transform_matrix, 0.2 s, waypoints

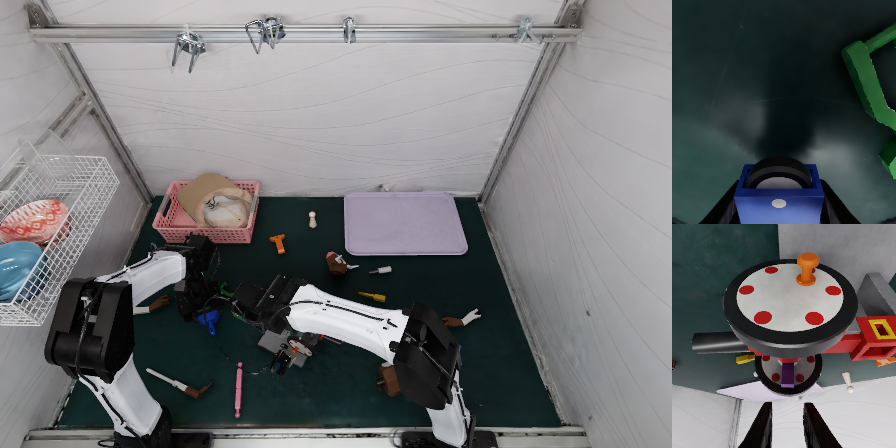R 235 -9 150, 44 -21 -87, 47 88 3, 24. L 301 269 37, -3 2 -100, 41 -91 -2, 48. Camera -125 -61 900, 65 -1 -76, -1 -100 0
right matrix: -0.761 0.474 0.444 0.235 0.425 0.880 -0.212 -0.009 -0.491 0.027 -0.871 0.150; gripper: 0.024
left matrix: 0.913 0.408 -0.026 0.301 0.409 -0.913 0.015 0.269 -0.018 -0.025 -1.000 0.037; gripper: 0.048

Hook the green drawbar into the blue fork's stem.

right matrix: -0.655 0.690 0.308 0.240 0.681 0.716 -0.153 -0.028 -0.326 0.110 -0.939 0.160; gripper: 0.025
left matrix: 0.706 0.709 0.003 0.302 0.709 -0.706 0.009 0.273 0.009 -0.004 -1.000 0.044; gripper: 0.003
